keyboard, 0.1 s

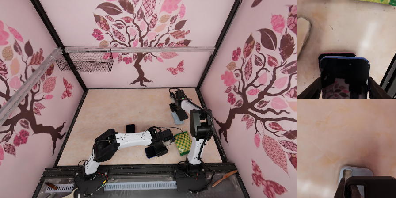R 216 835 594, -10 89 45, 94 -6 33, 6. L 86 854 264, 23 97 4, 32 -4 -95, 70. Camera 893, 0 77 64, 100 0 0

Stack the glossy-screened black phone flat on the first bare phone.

R> f1 s1 x6 L> x13
